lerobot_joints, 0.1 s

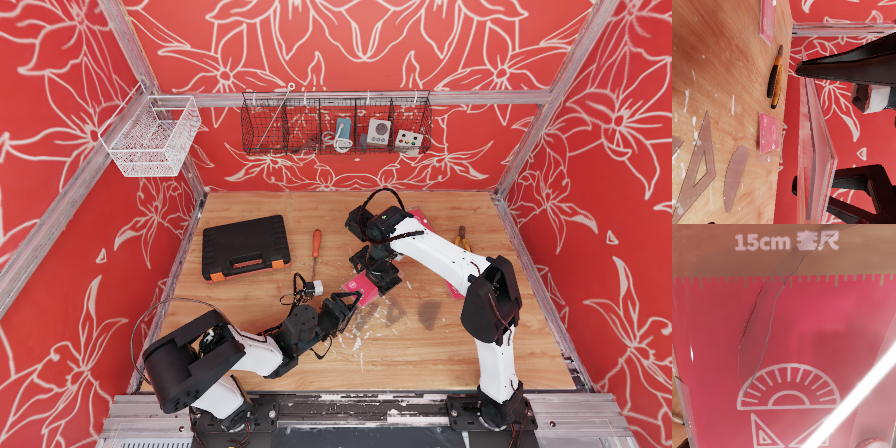R joints 41 117 106 -78 -4 91, 290 -34 121, -2 7 -100, -77 -64 -3, 85. L joints -51 86 15 60 -1 -88, 233 15 114, 63 -75 -20, 11 -17 98, 59. Camera -133 58 875, 64 0 -77, 0 -100 -1
{"right_j1.pos": 41.1, "right_j2.pos": 117.3, "right_j3.pos": 106.4, "right_j4.pos": -78.0, "right_j5.pos": -4.3, "right_j6.pos": 91.1, "right_grip.pos": 91, "left_j1.pos": -51.2, "left_j2.pos": 86.3, "left_j3.pos": 14.9, "left_j4.pos": 59.6, "left_j5.pos": -0.9, "left_j6.pos": -88.3, "left_grip.pos": 63}

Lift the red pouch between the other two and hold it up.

{"right_j1.pos": 41.1, "right_j2.pos": 117.3, "right_j3.pos": 106.4, "right_j4.pos": -78.0, "right_j5.pos": -4.3, "right_j6.pos": 91.1, "right_grip.pos": 79, "left_j1.pos": -51.1, "left_j2.pos": 86.6, "left_j3.pos": 16.1, "left_j4.pos": 60.7, "left_j5.pos": -1.5, "left_j6.pos": -87.5, "left_grip.pos": 64}
